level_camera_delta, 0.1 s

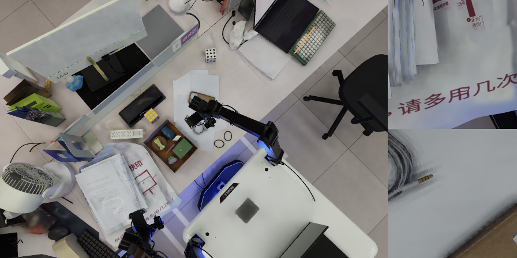R 40 1179 236, -15 98 11, -59 -18 79, 87. L -215 1102 -281, -12 94 32, 93 0 37, 87. Camera 1279, 0 99 13, 100 0 0

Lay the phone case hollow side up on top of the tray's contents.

R508488518494522505501 L500500500500500500501
